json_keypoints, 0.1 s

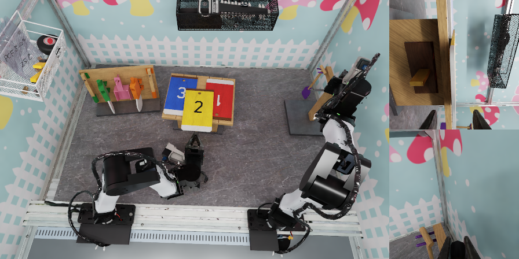R 447 -523 296, 91 -39 -10, -40 -92 -2, 14. L 261 -9 138, 100 -4 0, 0 -1 100, 37. Camera -139 -19 922, 48 2 -87, 4 -100 0
{"right": {"points": [337.6, -475.9, 308.7, 454.0, -507.5, 296.9, 440.3, -539.0, 296.1]}, "left": {"points": [141.1, -3.6, 138.6, 261.0, -9.1, 166.7, 260.9, -8.6, 110.2]}}

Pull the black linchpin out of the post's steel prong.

{"right": {"points": [335.5, -474.3, 296.3, 451.2, -506.8, 282.1, 438.8, -535.6, 281.9]}, "left": {"points": [141.0, -3.4, 138.8, 260.9, -8.9, 167.4, 260.9, -8.3, 109.9]}}
